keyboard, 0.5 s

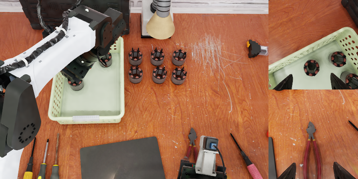R 180 676 147, 12 70 70, 99 -1 -16, 61. L -173 612 409, -52 82 23, 41 0 91, 66. Camera 732, 1 88 48, 100 -2 0

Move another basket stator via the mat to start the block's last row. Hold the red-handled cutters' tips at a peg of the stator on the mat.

L> a1 f8 w7 i1 q3
